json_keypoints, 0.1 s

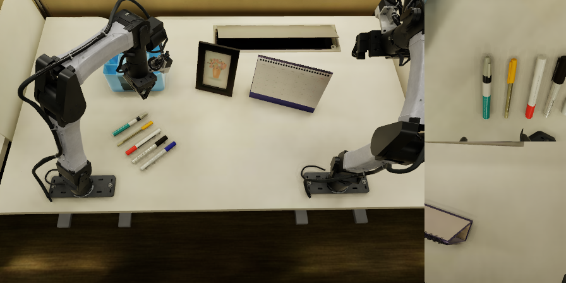R 277 -444 299, 46 -1 -89, 2 -100 2, 92. L 260 213 141, -14 9 -99, -76 -65 5, 35. Camera -303 12 972, 42 -2 -91, -2 -100 1
{"right": {"points": [221.9, -443.4, 405.3, 275.6, -388.3, 297.6, 277.9, -500.0, 299.5]}, "left": {"points": [275.8, 203.0, 259.2, 238.7, 195.4, 142.0, 280.3, 231.0, 139.4]}}

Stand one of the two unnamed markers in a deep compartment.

{"right": {"points": [221.7, -443.3, 405.2, 275.6, -388.2, 297.6, 278.0, -499.9, 299.6]}, "left": {"points": [275.2, 201.4, 232.1, 239.5, 199.5, 114.4, 280.9, 233.8, 113.6]}}
